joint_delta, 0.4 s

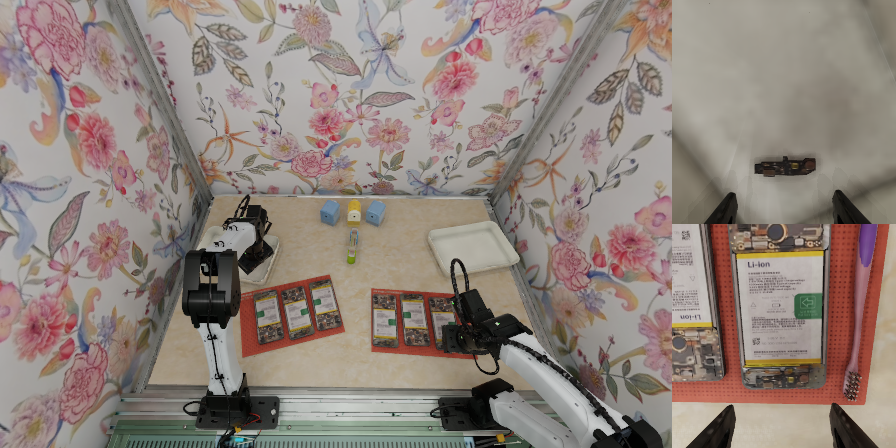R joints 19 54 31 -54 5 20, 163 -265 59, 24 -1 -97, -4 -100 0, 57. L joints -1 119 86 -49 -11 -49, 421 331 37, 15 18 -97, 76 -65 -1, 62. Camera -113 67 913, 63 -1 -78, 0 -100 1

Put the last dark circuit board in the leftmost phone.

R500500500500500500499 L502506504505499498501
